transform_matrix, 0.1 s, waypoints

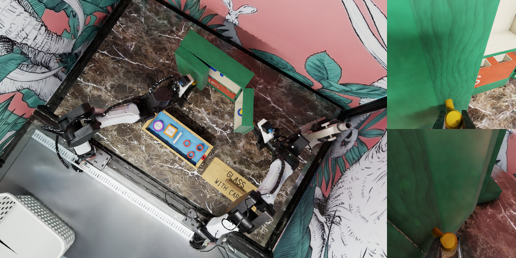R 456 -240 137, 31 87 -38, 94 -34 -1, 16. L 464 57 137, 86 -35 -36, -37 -93 0, 16. Camera 203 -116 1229, 10 7 -99, 53 -85 0
right matrix: 0.143 0.939 0.314 0.456 0.350 -0.344 0.871 -0.240 0.926 -0.014 -0.378 0.137; gripper: 0.016
left matrix: 0.338 -0.372 0.864 0.464 -0.134 -0.928 -0.348 0.057 0.932 0.002 -0.363 0.137; gripper: 0.016

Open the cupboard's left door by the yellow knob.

right matrix: 0.143 0.938 0.315 0.455 0.352 -0.346 0.870 -0.240 0.925 -0.013 -0.380 0.137; gripper: 0.011
left matrix: 0.328 -0.509 0.796 0.427 -0.196 -0.861 -0.470 0.108 0.924 -0.001 -0.382 0.136; gripper: 0.012
